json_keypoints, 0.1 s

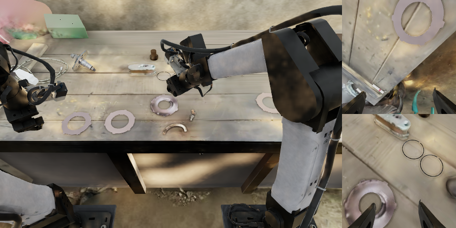R 445 -18 69, 54 38 -75, 61 -79 3, 57. L 275 402 118, 27 21 -94, -80 -49 -34, 90. Camera -84 -2 559, 63 0 -78, 0 -100 0
{"right": {"points": [381.0, -64.1, 159.0, 422.0, 12.1, 67.5, 468.9, -48.7, 70.1]}, "left": {"points": [243.3, 377.0, 231.0, 231.0, 375.3, 99.5, 319.7, 429.4, 136.8]}}

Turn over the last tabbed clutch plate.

{"right": {"points": [373.5, -61.3, 137.0, 411.0, 16.6, 45.5, 458.1, -43.4, 45.5]}, "left": {"points": [245.8, 380.1, 246.3, 240.2, 378.2, 114.2, 329.2, 429.3, 156.3]}}
